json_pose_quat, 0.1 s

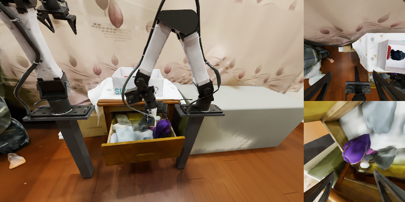R 68 -113 177, 14 -40 -90, 34 88 -34, 88. L 270 360 564, 46 1 -89, 2 -100 0, 92. Camera -410 9 548, 86 -14 -49, -13 -99 7
{"right": {"position": [0.068, -0.113, 0.177], "rotation": [0.105, 0.155, 0.963, -0.192], "gripper": 0.088}, "left": {"position": [0.270, 0.360, 0.564], "rotation": [0.002, -0.971, -0.009, -0.238], "gripper": 0.092}}

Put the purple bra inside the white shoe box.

{"right": {"position": [0.069, -0.115, 0.176], "rotation": [0.105, 0.154, 0.963, -0.194], "gripper": 0.089}, "left": {"position": [0.271, 0.360, 0.564], "rotation": [0.002, -0.971, -0.009, -0.239]}}
